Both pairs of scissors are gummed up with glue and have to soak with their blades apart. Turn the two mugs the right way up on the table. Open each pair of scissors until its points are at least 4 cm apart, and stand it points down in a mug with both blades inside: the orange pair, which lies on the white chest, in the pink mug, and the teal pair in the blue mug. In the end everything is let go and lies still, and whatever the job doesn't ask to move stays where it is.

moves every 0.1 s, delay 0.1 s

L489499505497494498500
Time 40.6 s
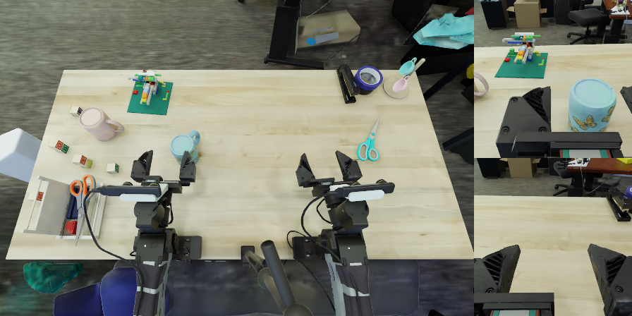C570 R570680321489511599599501511094 L453675321501507600600503499093

L479499509494489495500
L459498518489479491500
L443488524489470488500
L431478534490463486500
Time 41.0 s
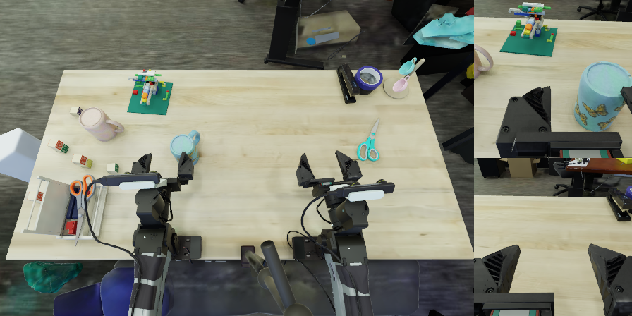C570 R570680321489511599599501511094 L444684325487531594599498514093

L426475540491460486500
L424480541491459487500
L423487539489458488500
L425496535487459489500
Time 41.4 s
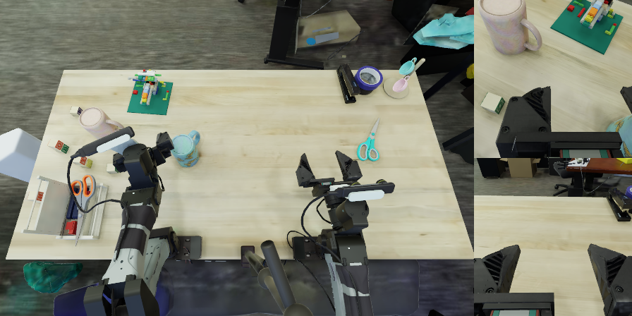C570 R570680321489511599599501511094 L423684339459552575585493552093

L426505531483459489500
L431511526483462490500
L437513521483465492500
L451511511487473495500
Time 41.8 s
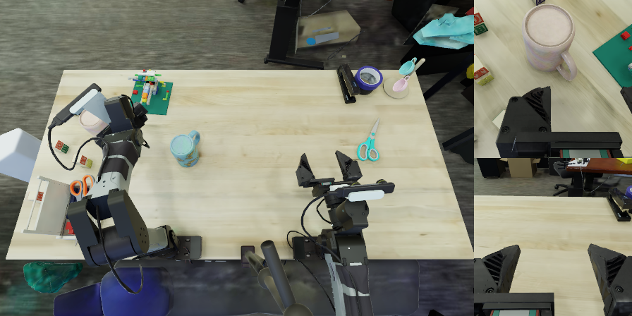C570 R570680321489511599599501511094 L403685354445566551563494577093

L462508505490479497500
L477505494493486499500
L486502491495491500500
L492502489496494501500
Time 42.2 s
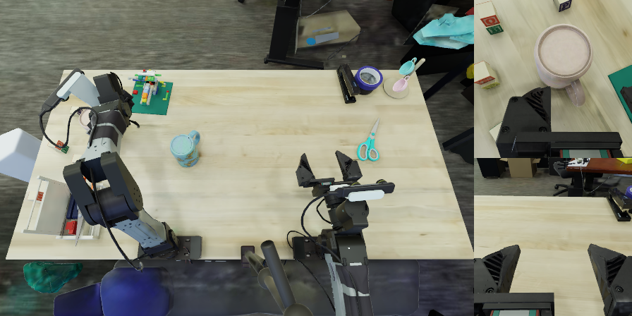C570 R570680321489511599599501511094 L393687359440572535548497588093

L493500491497495501500
L493499493497496502500
L493498494497496502500
L493498496498497502500
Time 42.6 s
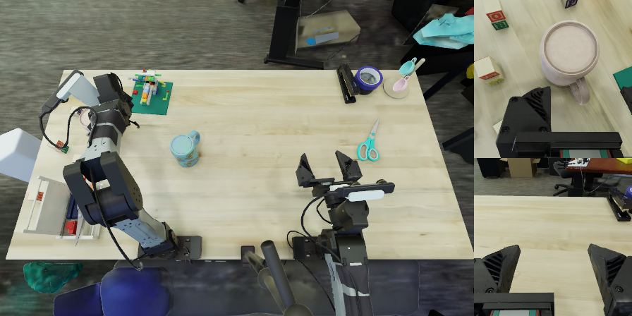C570 R570680321489511599599501511094 L393687357439573532546499589093

L495500497
L497502497
L499502499
hold
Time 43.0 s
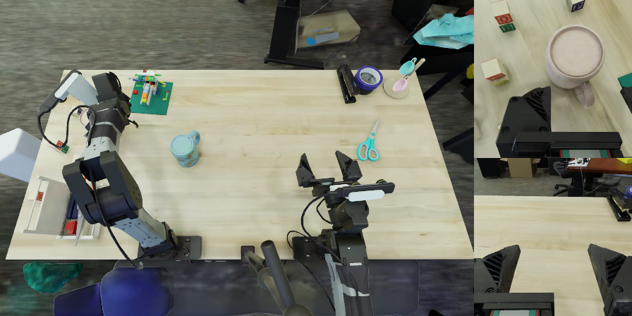C570 R570680321489511599599501511094 L391687356437572530544501590093

hold
hold
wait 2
L490505502
L479509504
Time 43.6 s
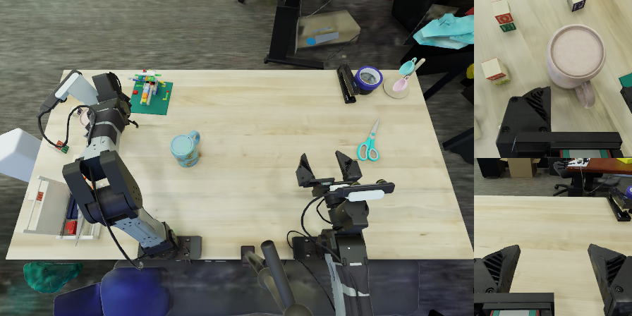C570 R570680321489511599599501511094 L391687356437572530544501590093

L470515508
L467516513
L472517519503504500500
L475518521503504500500
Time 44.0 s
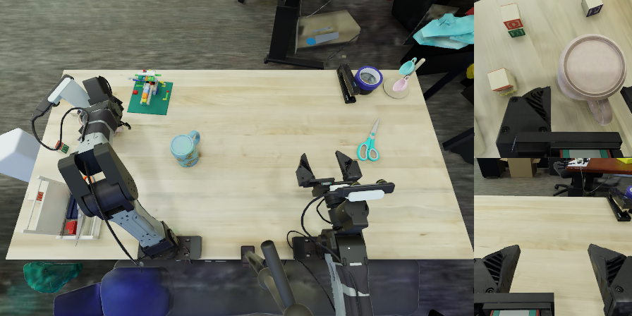C570 R570680321489511599599501511094 L382693356437573526541503591093

L478517519503504500500
L481516518503504500500
L489507514503504501500
L495500513503504501500
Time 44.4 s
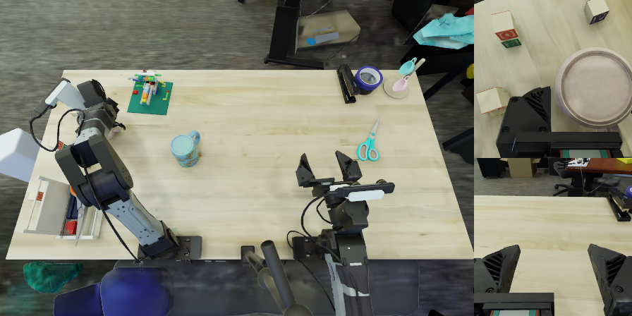C570 R570680321489511599599501511094 L375701359438574526541503591093

L498495511503503501500
L499495511503503501500
L500496510503503500500
L500497509503503500500
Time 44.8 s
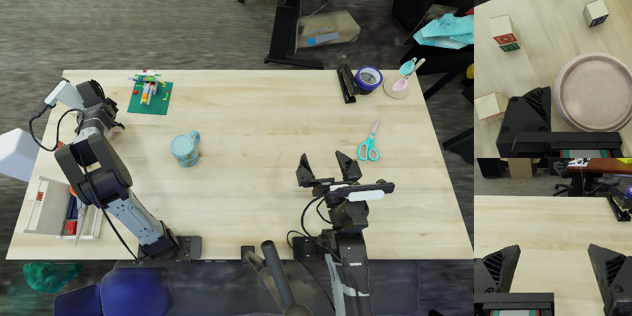C570 R570680321489511599599501511094 L374701360437573527542502591093

L501498507502503500500
L500498506
L501498505
L501498504
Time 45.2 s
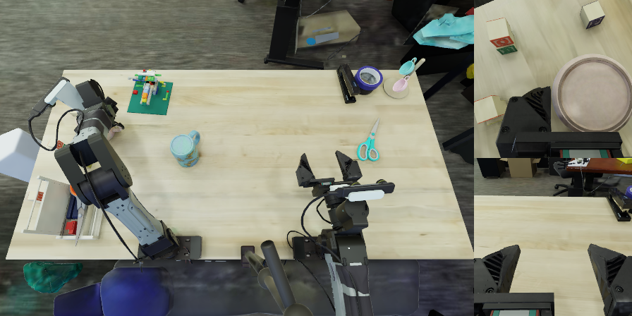C570 R570680321489511599599501511094 L373701361438573528543502590093

L501499503
L501499502
hold
hold
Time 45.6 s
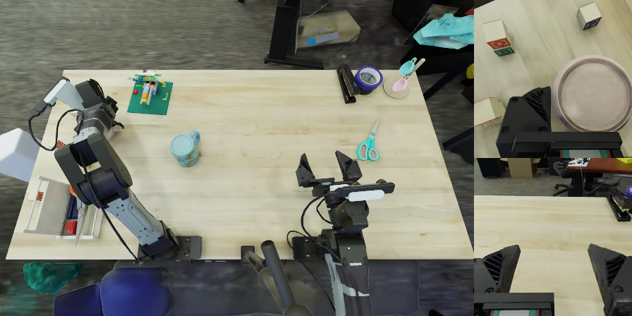C570 R570680321489511599599501511094 L374700362438573530544501590093

hold
R492494501497496507500 L500500500500500500477
R483489501494491514500 L500500500500500500477
R472475504488486525500 L500487500503499501482
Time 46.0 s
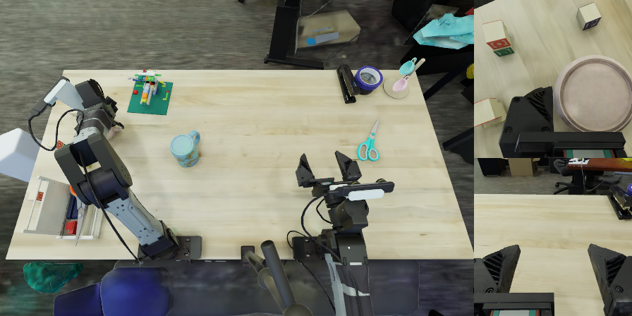C570 R570682321488514598599504512094 L374700362438573530544501590089

R463455506487482534500 L500475501505499502482
R456442510485479540500 L505456502510501502482
R453441511483477544500 L510437504515503502490
R453444511480476545483 L538432504521509492490
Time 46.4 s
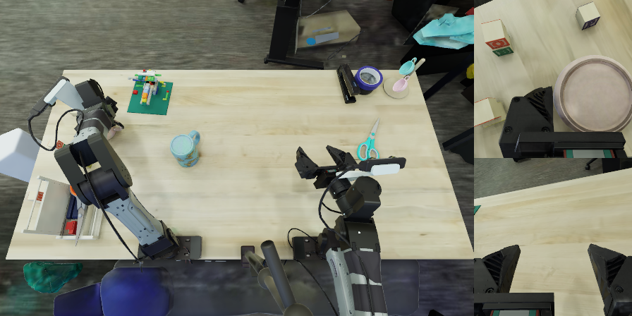C570 R561671326466526590589541521094 L375699362440574532546499589089

R453446510478475545483 L562431503525513484490
R454446508476475544474 L581439501526516477490
R455446507475475544482 L591451501524518473490
R458446507473475543473 L594461500521519471490
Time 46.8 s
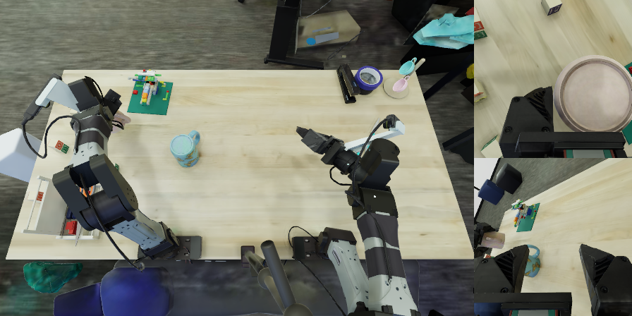C570 R550658333438526574557579520060 L394684362460574554555472579089

R461444508473475541481 L593467497520519470490
R466445509475477536485 L593465496519518469490
R470447508478478531494 L593461497520518469490
R475456503485482523500 L592453500522518469490
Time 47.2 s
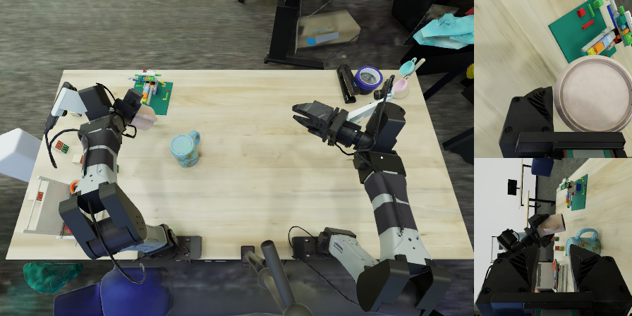C570 R542647339420518557525597504038 L418681359489575566556450566089

R480463500491485516500 L592449502524519469490
R486474496497489510500 L591446503525519468490
R491480496500492506500 L590442504526520468490
R494485496502495503500 L590437503527521468490
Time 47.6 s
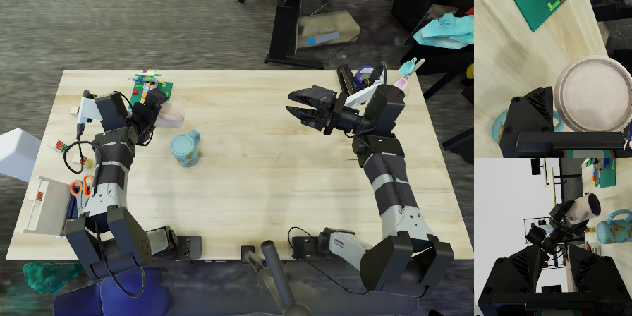C570 R537639341412510546509599495037 L445676358522565573546427551089

R495488497502496502500 L591434501528522468490
R496490498502496501500 L591430499528523467490
R496490498502496501500 L590426497527523467490
R497492498502497500500 L588423493526525467490
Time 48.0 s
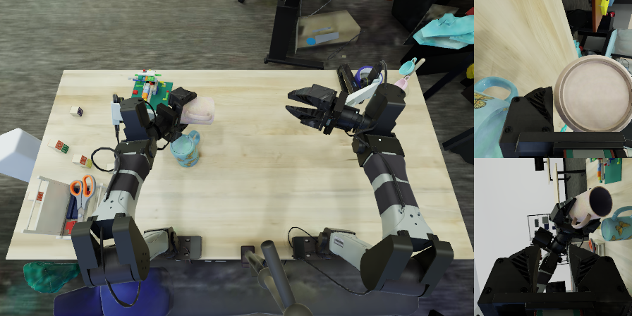C570 R537638340410508544507600495037 L471671357552544574529410533089

R498495498 L587423491526526467490
R499498499 L580433487522525470490
L574443483518524473490
L555452483515519478490
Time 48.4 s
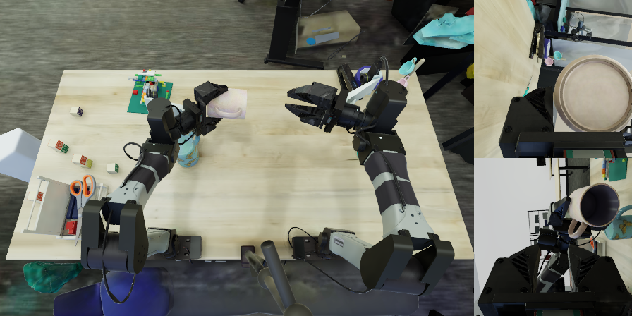C570 R536636340410507542506600497037 L499661357576517563508402518089

R500502500 L540456485513514483490
R500502500 L520459488513508488490
R500502500 L508461491512504491490
L502464493512502493490
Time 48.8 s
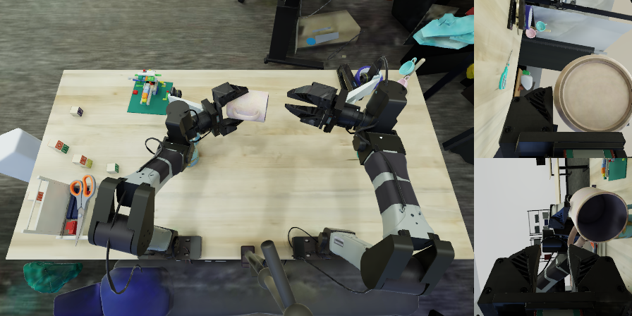C570 R536636340409508542507600496037 L512658354585506552497401516089

L501468494511502495490
L500471494511501495490
L500472494510501496490
L500474495510501496490
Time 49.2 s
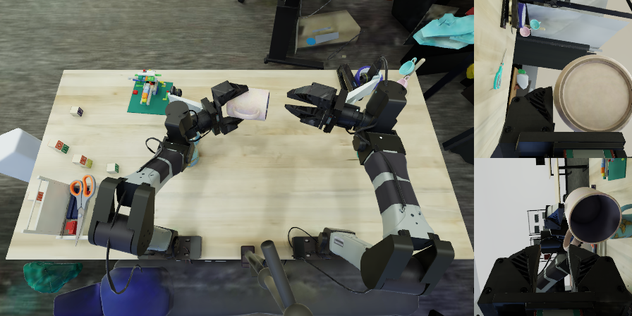C570 R536636340409508542507600496037 L512656354586503552495401514089

L499478495508501497490
L499482496507500498490
L499486497505500499490
L499491497504500499490
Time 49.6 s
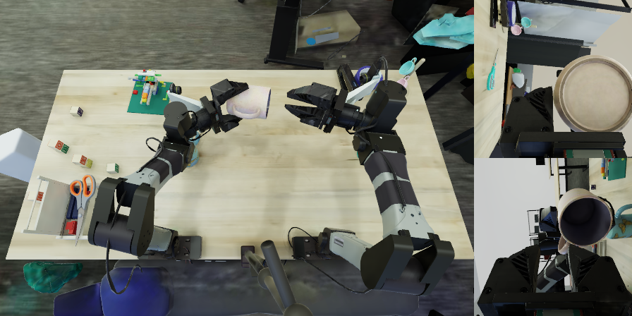C570 R536636340409508542507600496037 L512652353586498550492401509089

L499495499
hold
L500503501
L499504501
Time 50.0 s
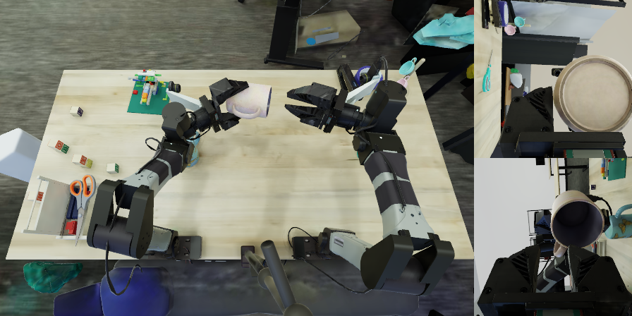C570 R536636340409508542507600496037 L512649353587495550491400505089

L499504501
L500504501
L500503501
L500503501
L500502501
L500502500
L500502500
L500502500
L500502500
L500502500
R492500504501501500500 L500502500
R483500508 L500502500
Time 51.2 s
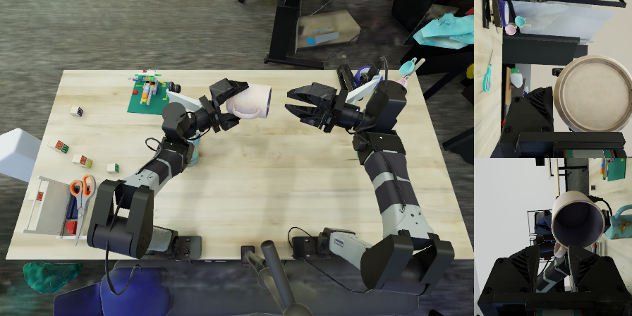C570 R536636340410508542507600496037 L512649352587495550491401505089

R475502511 L500502500
R472505515
R474507518499503501500
R475507519499503501500
